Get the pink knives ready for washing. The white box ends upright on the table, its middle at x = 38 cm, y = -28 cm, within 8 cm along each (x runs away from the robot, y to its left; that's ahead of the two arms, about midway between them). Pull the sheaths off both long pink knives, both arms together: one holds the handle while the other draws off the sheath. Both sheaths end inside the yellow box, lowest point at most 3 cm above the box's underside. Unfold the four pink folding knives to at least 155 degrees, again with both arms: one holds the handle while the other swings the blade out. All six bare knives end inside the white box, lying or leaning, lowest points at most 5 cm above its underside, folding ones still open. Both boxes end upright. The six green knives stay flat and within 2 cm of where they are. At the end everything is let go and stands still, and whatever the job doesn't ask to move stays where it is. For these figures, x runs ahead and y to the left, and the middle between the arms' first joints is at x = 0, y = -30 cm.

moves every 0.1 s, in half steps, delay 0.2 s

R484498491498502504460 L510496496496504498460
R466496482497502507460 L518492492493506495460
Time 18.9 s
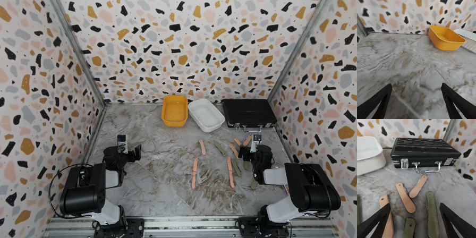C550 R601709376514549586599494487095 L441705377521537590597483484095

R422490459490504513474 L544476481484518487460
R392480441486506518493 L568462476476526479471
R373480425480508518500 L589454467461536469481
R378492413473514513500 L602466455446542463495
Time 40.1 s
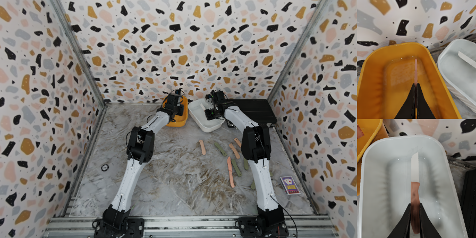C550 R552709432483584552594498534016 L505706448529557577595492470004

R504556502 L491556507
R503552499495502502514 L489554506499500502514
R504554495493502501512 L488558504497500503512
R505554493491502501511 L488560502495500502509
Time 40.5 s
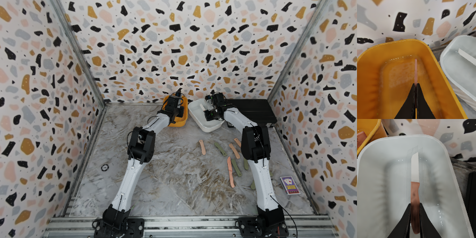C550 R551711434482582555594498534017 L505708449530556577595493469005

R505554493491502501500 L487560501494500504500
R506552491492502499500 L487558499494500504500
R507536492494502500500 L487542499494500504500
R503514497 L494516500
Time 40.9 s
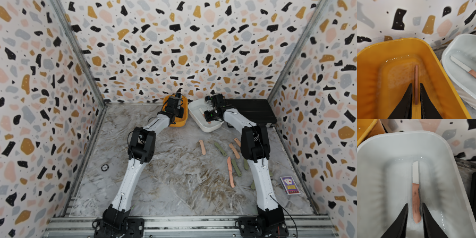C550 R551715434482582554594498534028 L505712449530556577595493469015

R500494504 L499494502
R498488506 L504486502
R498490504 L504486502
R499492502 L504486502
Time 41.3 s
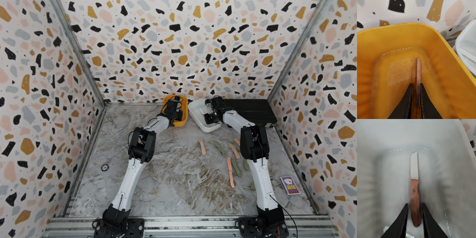C550 R552719433483584552594499533028 L503717449528559576595494469015

R499492502 L504486502
R499492502 L504486502
R499492502 L504488502
R499492502 L504488502
R499492502 L504488502
R499492502 L504488502
R499492502 L504488502
R499492502 L502490501
R499492502 L502492501
R499492502 L500494500
R499492502 L500494500
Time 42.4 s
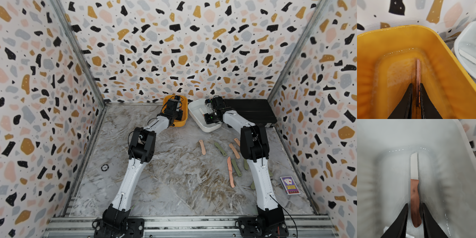C550 R552719433483584552594499533028 L503717449529558576595494469015

R499494502
hold
hold
hold
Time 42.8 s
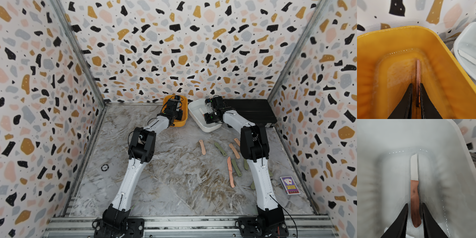C550 R552718433482583552594499533028 L503716449529558576595494469015

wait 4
R501488498 L501480498500500500511
R501478498 L501464498500500500511
R501466498 L500420483497504497506
R499456497 L499380471496506494500
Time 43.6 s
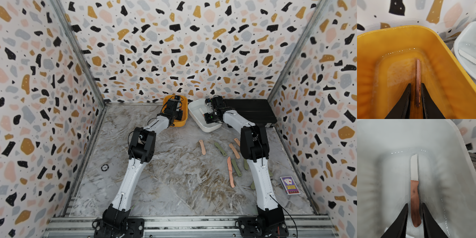C550 R552718433482583552594499533028 L503716449529559576595494469023

R500452494 L496370429489514485500
R502448490 L493384391479520478500
R502442484 L488436355463526474500
R504434480502502501500 L485474345455530469500
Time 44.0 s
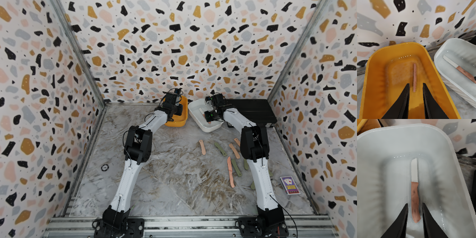C550 R552714433483584552594499533028 L504698442534559573593490464026

R508414460505506504521 L483506335441530465500
R512402438507510505521 L487514331433530462500
R518408404508514507511 L491506326424528458500
R522418392511516511500 L494496318419528456500
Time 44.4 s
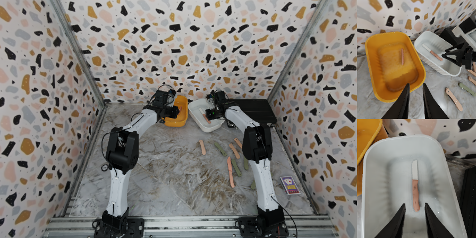C550 R553706430483584552595500532043 L501687419552564556584470456026

R522436377514520512500 L494492314410522457500
R519444374518522514500 L492494307403518458500
R517450369518522514500 L493494305396510464500
R519448369520522515500 L491492304389506470500
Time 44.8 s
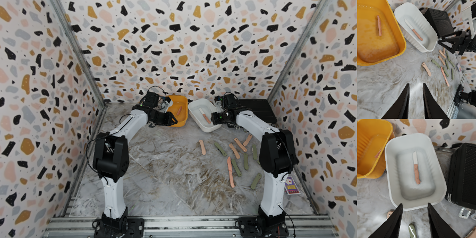C550 R557694409483582554597504525048 L499682394570566526570440462026

R522458366516524515500 L490486312391500477500
R526474362510526513500 L487482320392498484500
R526504357501526509500 L487486352409496489500
R527528353493524506500 L488486385427494494500
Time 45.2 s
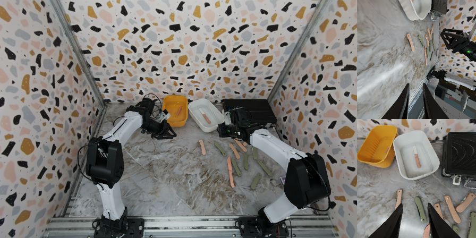C550 R560686385482577561598510516048 L497679368579561494560421491026

R530558348481524499500 L493492428448494496500
R533578345475522492500 L494498457462496498500
R536598348469518485500 L495502474473496498500
R540612350465514479500 L497506481477496497500
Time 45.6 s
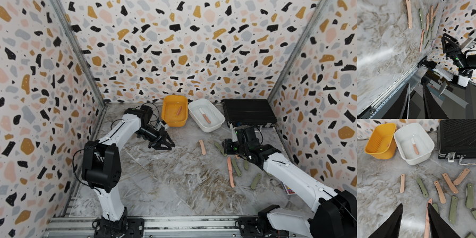C550 R562686362484577562599515508048 L496676354581556480559420513026

R542630377461512473500 L498506484481496499500
R538642401460508471500 L497506486482496497500
R534624438467508474500 L496508488484498498500
R527598466476508479500 L497506492487498499500
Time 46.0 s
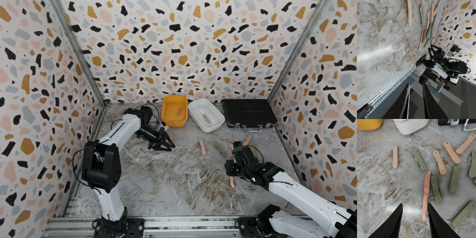C550 R564698342489585552599510505048 L496675353581555478558420516026

R518554488490506487500 L500506496492500499500
R512528498499504493500 L501508498
R512518496500502494500 L500510500
R513518495500502494500 L499510502
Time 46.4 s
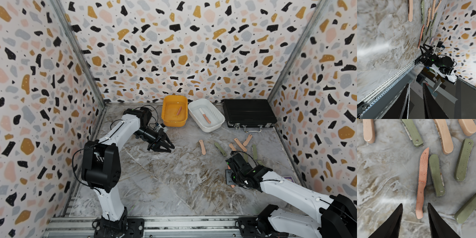C550 R567713334498593538600501502048 L496675351582552476557421521026

R516518492499502491500 L499508502
R516520492499502491500
R514516493499502493500
R508510497
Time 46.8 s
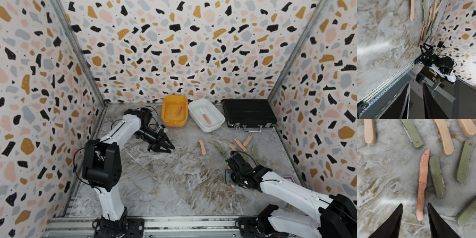C550 R567714335498592538600501501048 L496676351582552475557421523026

R503504499
hold
hold
hold
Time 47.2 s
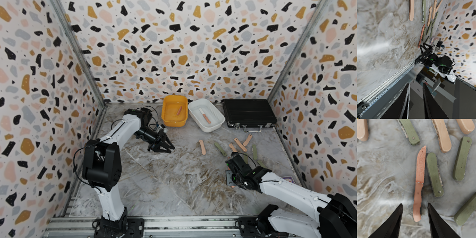C550 R569715334501592538600499501048 L496676351582552475557421522026

hold
R503510497498508499484
R508520497498514499484
R507530499500514500491
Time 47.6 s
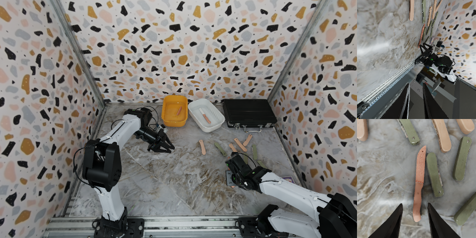C550 R569715334501592538600499500045 L496676351582552475557421522026

R504532500502510501500
R500520504504506502500
R497506507503504503500
R496496509
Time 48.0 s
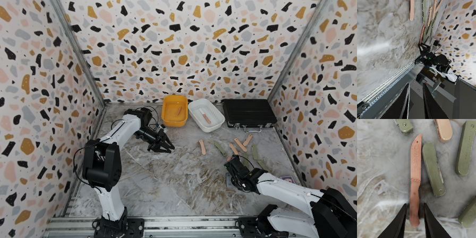C550 R570720333505593536600497495033 L496676351582552475557421522026

R498498506
R498498504
hold
R499496502
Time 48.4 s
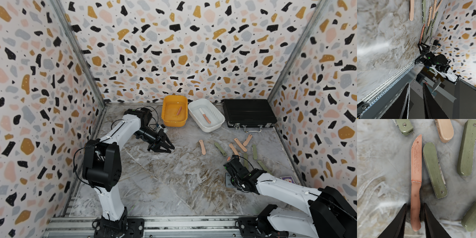C550 R570721333504593537600498494033 L496676351582552475557421522026

R499498502
R499496502
hold
hold
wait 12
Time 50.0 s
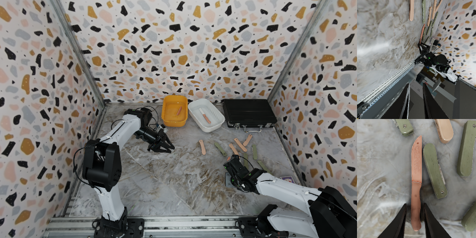C550 R570721334504593537600498494033 L496676351582552475557421522026

R500500500500500500467
R499500502500500500467
R499500502500500500484
R499500502500500500484
R500500500501500498484
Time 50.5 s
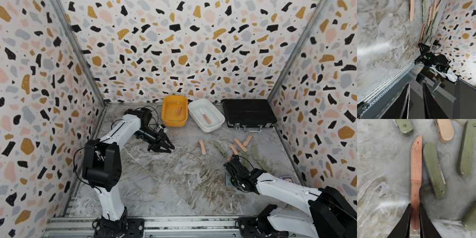C550 R569720334504593537600498494017 L496676351582552475557421522026

R502490494504500500490
R506478491506500502490
R502448486507482505490
R495428481502464505490
R479438489491438505490
R466460499481420505490
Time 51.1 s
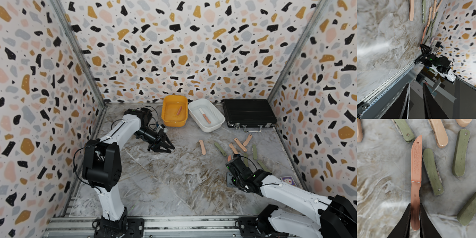C550 R569717333501592540600501495017 L496676351582552475557421522026

R456486502474408507490
R446496500473398513490
R439492501478394523490
R435482501485394533490
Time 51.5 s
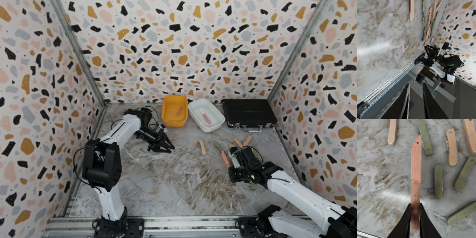C550 R566706336484593532596508527017 L496676351582552475557421522026

R432478503490394541490
R432478498490396546490
R432478496493398553490
R433476494496402559490
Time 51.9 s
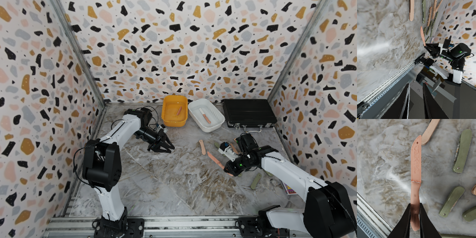C550 R561705339465593513577521560017 L496676351582552475557421522026

R434472493500406563490 L514504497493498497500
R435468491503410566490 L530506495486498492500
R436464487507418568490 L565514488473498481500
R441464487506426569490 L597518484461498469500
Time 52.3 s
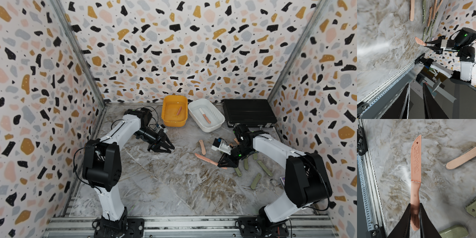C550 R552702345442581487531536588017 L496676351582552475557421523026

R454468481504442558490 L598514482464500466500
R464470477500458548490 L584502491472500467500
R477474471495474533490 L550486503486498475500
R485480472491486522490 L529480508495498481500
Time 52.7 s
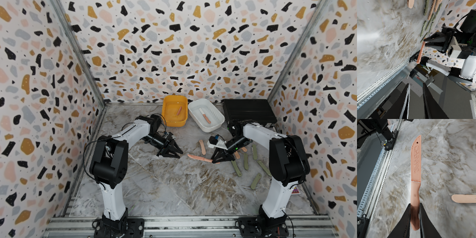C550 R546700349432567471492533594017 L506682348585542467552422535026

R489488474487494516490 L517482505497500486500
R490492477485498511490 L513486499497500490500
R491494479483500510490 L512488498497502492500
R491496479484500508490 L510488496497502492500
